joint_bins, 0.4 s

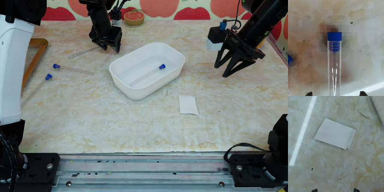R joints 3 91 66 -73 -27 -107, 236 -214 125, -14 44 -88, 95 30 0, 38. L joints -21 131 102 -46 1 0, 465 128 32, 24 -11 -96, -36 -93 1, 50. Camera -198 2 483, 68 0 -74, 0 -100 0

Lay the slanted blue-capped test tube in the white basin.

128 128 128 128 128 128 102 128 131 125 133 127 126 131
